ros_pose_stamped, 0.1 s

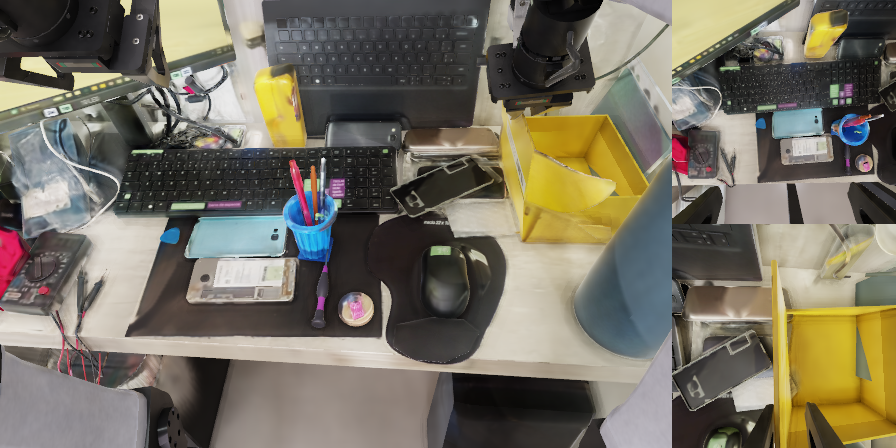R 418 -171 169, 41 -10 -90, 3 -99 12, 23. L 278 252 303, 47 -1 -88, 0 -100 2, 92. Camera -80 1 530, 64 10 -77, 9 -99 -5
right_pose: {position: {x: 0.4176, y: -0.1707, z: 0.1690}, orientation: {x: 0.976, y: 0.027, z: 0.210, w: 0.058}}
right_gripper: {position: 0.0230}
left_pose: {position: {x: 0.2783, y: 0.2524, z: 0.3028}, orientation: {x: 0.970, y: 0.004, z: 0.243, w: 0.007}}
left_gripper: {position: 0.0919}

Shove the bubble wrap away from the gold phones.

right_pose: {position: {x: 0.4098, y: -0.1666, z: 0.2062}, orientation: {x: 0.966, y: 0.032, z: 0.252, w: 0.054}}
right_gripper: {position: 0.0238}
left_pose: {position: {x: 0.2782, y: 0.2524, z: 0.3029}, orientation: {x: 0.970, y: 0.004, z: 0.243, w: 0.007}}
left_gripper: {position: 0.0920}
